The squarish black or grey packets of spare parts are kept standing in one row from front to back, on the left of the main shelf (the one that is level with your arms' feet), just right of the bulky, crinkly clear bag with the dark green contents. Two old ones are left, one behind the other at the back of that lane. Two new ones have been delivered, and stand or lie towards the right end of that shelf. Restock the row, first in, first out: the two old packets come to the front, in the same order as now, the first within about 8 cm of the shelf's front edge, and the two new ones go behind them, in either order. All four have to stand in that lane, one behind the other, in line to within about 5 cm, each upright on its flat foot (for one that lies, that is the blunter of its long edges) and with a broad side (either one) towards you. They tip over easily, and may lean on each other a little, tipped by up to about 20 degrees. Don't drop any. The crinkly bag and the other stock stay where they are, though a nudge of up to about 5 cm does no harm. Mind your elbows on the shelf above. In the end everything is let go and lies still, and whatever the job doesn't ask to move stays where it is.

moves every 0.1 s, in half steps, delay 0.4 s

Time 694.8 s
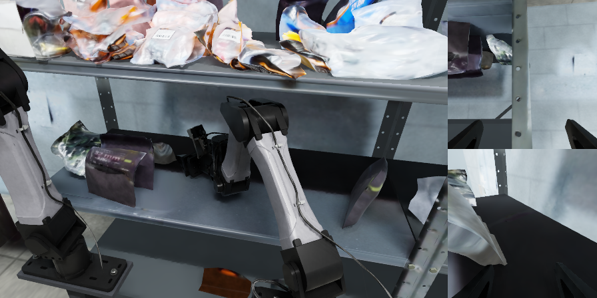C530 R470620455436511576576495565069 L364574392519557580403497524092

R558452466513572512500
R565456450511572512505
R569458437509572513505
R573462424504566511500
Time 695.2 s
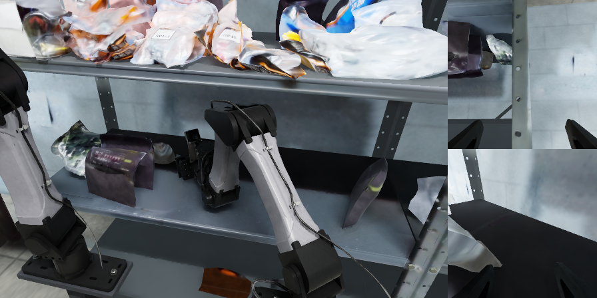C530 R471619452460506591591493541069 L364574392519557580403497524092

R574464420502562512500
R573464424500556512500
R577464427499552515500
R581464427499550515500
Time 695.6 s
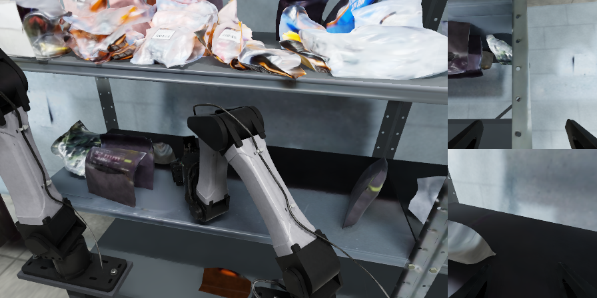C530 R475619443486505599599494514073 L364574392519557580403497524092

R585464424497548515500
R569460445501540516500
R571458449499536516500
R577462448498534519500
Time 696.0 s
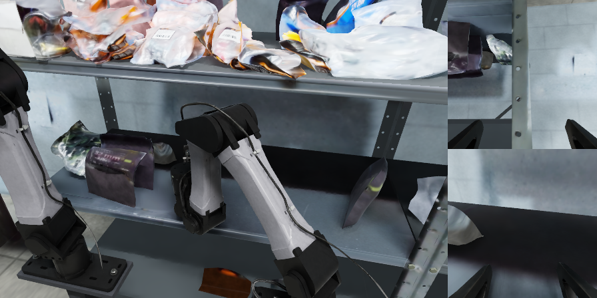C530 R481619431506510599600494494073 L364574392519557580403497524092

R589466437493536518500
R569468449499530516500
R574472453497528515505
R582478449495526513505
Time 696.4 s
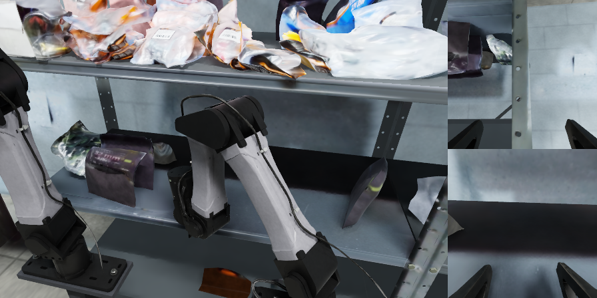C530 R489619421519515597598496481073 L364574392519557580403497524092

R596476442491528514500
R579474458496526513500
R586478460496524513500
R598486458492524510500
